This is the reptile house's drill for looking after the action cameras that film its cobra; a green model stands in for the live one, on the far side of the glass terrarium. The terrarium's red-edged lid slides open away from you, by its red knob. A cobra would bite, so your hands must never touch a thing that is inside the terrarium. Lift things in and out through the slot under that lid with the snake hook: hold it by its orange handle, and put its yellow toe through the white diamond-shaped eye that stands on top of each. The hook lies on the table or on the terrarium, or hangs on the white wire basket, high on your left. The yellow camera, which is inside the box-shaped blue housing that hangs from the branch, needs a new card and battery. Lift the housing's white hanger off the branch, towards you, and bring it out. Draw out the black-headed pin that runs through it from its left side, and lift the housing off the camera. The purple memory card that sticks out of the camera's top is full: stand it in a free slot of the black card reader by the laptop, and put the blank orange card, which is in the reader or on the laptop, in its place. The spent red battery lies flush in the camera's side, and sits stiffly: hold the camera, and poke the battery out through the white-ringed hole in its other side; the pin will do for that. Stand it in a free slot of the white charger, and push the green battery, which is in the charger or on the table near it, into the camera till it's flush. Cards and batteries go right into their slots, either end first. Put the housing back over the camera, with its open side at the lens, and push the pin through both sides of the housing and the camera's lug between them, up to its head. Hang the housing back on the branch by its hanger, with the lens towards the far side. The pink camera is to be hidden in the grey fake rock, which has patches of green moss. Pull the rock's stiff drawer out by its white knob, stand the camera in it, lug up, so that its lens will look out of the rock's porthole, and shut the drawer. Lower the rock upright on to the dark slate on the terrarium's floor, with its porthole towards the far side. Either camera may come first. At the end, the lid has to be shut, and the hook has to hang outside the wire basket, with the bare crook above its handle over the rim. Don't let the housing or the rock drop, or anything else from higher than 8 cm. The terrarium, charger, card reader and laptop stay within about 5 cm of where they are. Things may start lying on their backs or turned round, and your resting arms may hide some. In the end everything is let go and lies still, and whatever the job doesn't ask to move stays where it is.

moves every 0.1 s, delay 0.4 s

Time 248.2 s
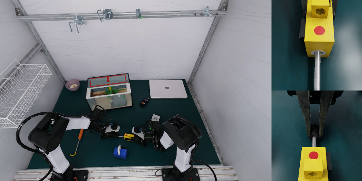C548 R486703337406532513514501599026 L465710341578561488485499401016

hold
hold
hold
L489501502
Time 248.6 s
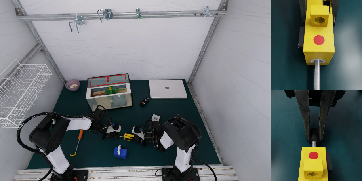C548 R486703337406532513514501599026 L467710340578561487485498401016

L477501505
L466501506
L458501506
L458500505
R500501498 L459499505500503501490
R500500498 L460492503499504502490
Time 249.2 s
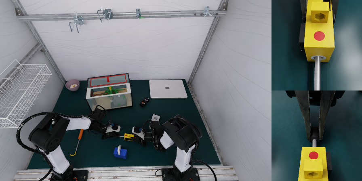C548 R486703337406532513514501599026 L466710341579561488485499401016

L459489497496505502490
R499500498 L466479489495501498490
R499500498 L473471482494497494490
L485476479493497494490
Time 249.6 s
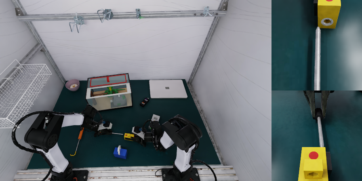C548 R486703338407533514515500599026 L452709347579560493488503401016

L496474477494494490490
L503477476493490487490
L505476476493486484490
L505472484495483483490
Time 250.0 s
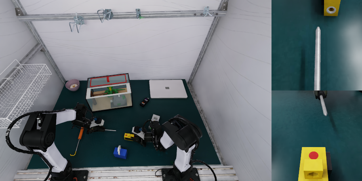C548 R486703338407533514515500599026 L442702349581558496491506401016

R500497499499499495490 L506470490497482482490
R500495499498499489490 L506470492496482481490
R499493500496500482490 L506473495496483482490
R498493502496500477490 L505474499496484483490
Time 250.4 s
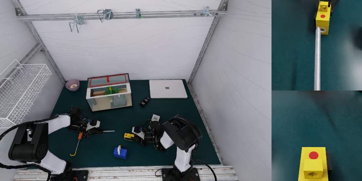C548 R486703338407533514515500599026 L443694342588548503500505400016

R502501501494501475490 L503482504496489489490
R506509498492502473490 L500489507496493493490
R509513495492502472490 L499495509497496497490
R508508496493502472490 L499501505497497499490
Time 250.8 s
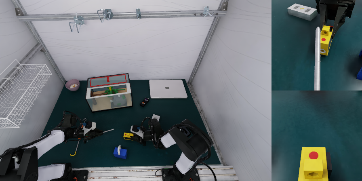C548 R484699338409539512513499599026 L445686336593531518518503402016

R507501499496502475490 L499504503497497500490
R506497500497502477490 L498505502497498501490
R509496499496503477490 L498505502497498501490
R510494497494505476490 L498505502498498501490
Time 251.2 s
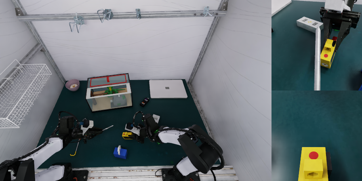C548 R483698338420559509513502599026 L446681337594524524525501403016

R515492495492509476490 L498505502498498502490
R519493492489513476490 L498505502498498502490
R524496489487516476490 L498505502498498502490
R525496488486518476490 L498505502498498502490
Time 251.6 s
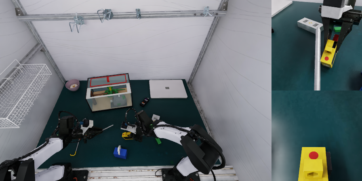C548 R482696338434575507515503599026 L446681337594523524525500403016

R524497489487517479490 L498505502498498502490
R522498490488516481490 L498505502498498502490
R523499490488516481490 L498505502498498502490
R522498489488516480490 L498505502498498502490
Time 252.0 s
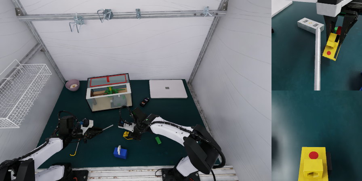C548 R484693337448585507522506597026 L446681337594523524525500403016

R520497490489516481490 L498505502
R519497490490515482490 L498504502
R521498490490515481490 L499504502
R521499489489515481490 L499502502
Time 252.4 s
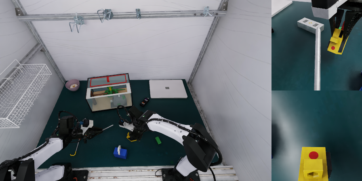C548 R489692334465594502539513591026 L446681337594523524525499403016

R521499489489515481490 L499502502
R521499489490515481490 L499501501
R522499488490515481490 L500501501
R522500488490514481490
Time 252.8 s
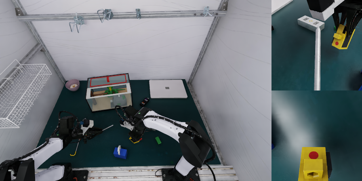C548 R492692332479598496553515583026 L446682337594524525526498403016

R523501487489515479490
R524502487488516478490
R524503487488515479490
R523502487489514480490
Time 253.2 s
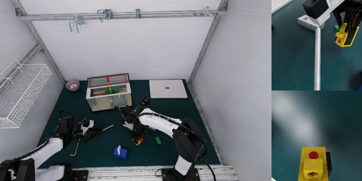C548 R495693330491599489566514573026 L446682337594525525526498404016

R520499490492510484490
R515499493495506488490
R513500495497504491490
R512502496497503492490
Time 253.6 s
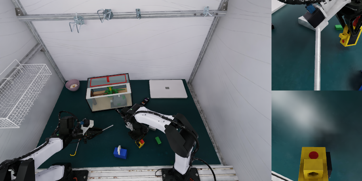C548 R499696328504598478578511562026 L446682338594525525527498404016

R512505496497502493490
R512507496497501493490
R512506496497501493490
R511504496497501493490
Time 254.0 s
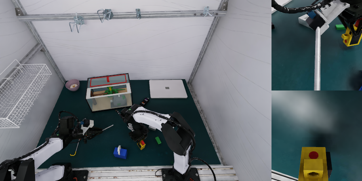C548 R500697327509596474582508557026 L445682338593525526527498404016

R511502496497501493490
R511501496498501494490
R511500496498501494490
R511500496498500494490
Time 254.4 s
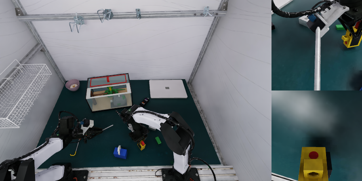C548 R501699327509596474582507556026 L445682338593525526527499404016

R512500496498500494490
R512499496497500494490
R512499496497500494490
R512499496497500494490
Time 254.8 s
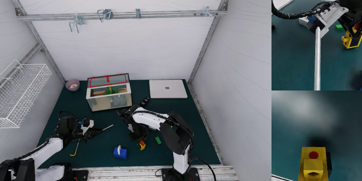C548 R500699327509596474583507556026 L445682338593525526527499404016

R512499496497500494490
R511499496497500494490
R511499496498500494490
R509499496498500495490
R508498497499500496490
R507498496498500496490
R507498496498500496490
R507498496498500496490
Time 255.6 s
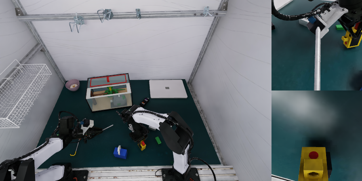C548 R501699327511596473583506556026 L446682338593525526527499404016

R507498497499500496490
R507499497499500496490
R505499498499500497490
R504499498
R504499498
R504499498
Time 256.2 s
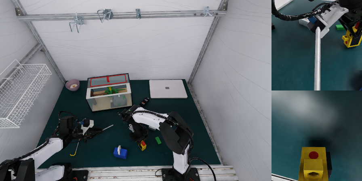C548 R502699326512595472583506556026 L446682338593525526527499404016

R504499498
R504499498
R502500499
hold
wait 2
